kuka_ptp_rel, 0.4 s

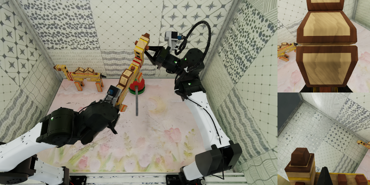R joints 13 86 96 14 -49 77, 374 -94 546, 42 87 26, 56 -3 -83, 0. L joints -75 84 110 -70 -48 -20, 211 28 401, 83 -28 -48, -42 -88 -22, 31. Camera -107 -68 869, 63 0 -77, -1 -100 0

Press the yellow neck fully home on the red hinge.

R: PTP_REL {A1 -2.49, A2 4.09, A3 6.65, A4 -1.94, A5 -2.64, A6 1.27}
L: PTP_REL {A1 0.00, A2 0.00, A3 0.00, A4 0.06, A5 0.00, A6 -0.01}
L: GRIP(0.0)
